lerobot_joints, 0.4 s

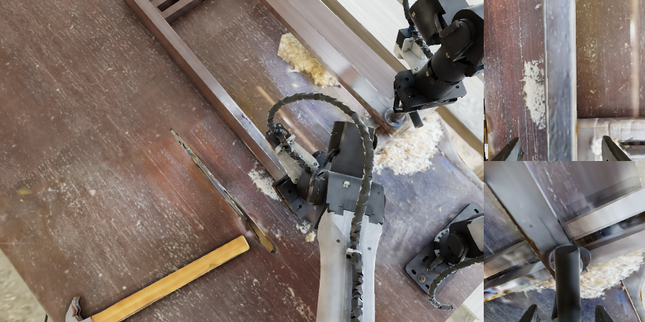R joints -21 91 71 -71 -1 7, 255 -333 112, -2 2 -100, -47 -88 -1, 44. L joints -54 113 87 -48 -19 -49, 298 -82 86, 42 -3 -91, -4 -100 1, 59. Camera 239 90 780, 20 -17 -97, -65 -76 0
{"right_j1.pos": -20.6, "right_j2.pos": 91.4, "right_j3.pos": 71.4, "right_j4.pos": -71.3, "right_j5.pos": -1.1, "right_j6.pos": 7.2, "right_grip.pos": 47, "left_j1.pos": -54.5, "left_j2.pos": 112.5, "left_j3.pos": 87.2, "left_j4.pos": -48.0, "left_j5.pos": -19.3, "left_j6.pos": -49.4, "left_grip.pos": 63}

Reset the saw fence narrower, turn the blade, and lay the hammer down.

{"right_j1.pos": -20.6, "right_j2.pos": 91.2, "right_j3.pos": 81.8, "right_j4.pos": -81.6, "right_j5.pos": -1.1, "right_j6.pos": 7.6, "right_grip.pos": 48, "left_j1.pos": -54.1, "left_j2.pos": 110.6, "left_j3.pos": 97.1, "left_j4.pos": -59.4, "left_j5.pos": -19.1, "left_j6.pos": -49.0, "left_grip.pos": 65}
